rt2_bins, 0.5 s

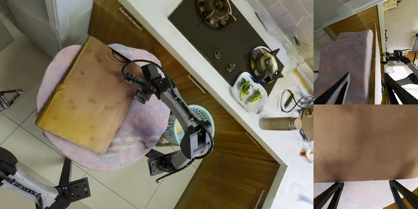R 394 -170 22, 7 2 -100, 78 -62 4, 93. L 454 342 25, 42 -88 -25, -10 -31 94, 71. Camera 324 150 969, -2 -38 -92, -17 -91 38

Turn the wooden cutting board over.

0 149 149 127 127 129 145 1 128 128 128 128 128 128 63
